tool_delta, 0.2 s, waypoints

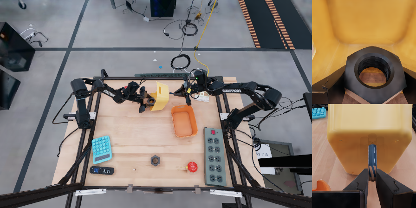R 115 789 424, -89 45 -2, -2 1 100, 9. L -43 893 417, 84 54 1, 2 0 -100, 54. Camera 924, -1 91 41, 100 1 0

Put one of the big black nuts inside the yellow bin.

R500499500500500501491 L505499508502501499459
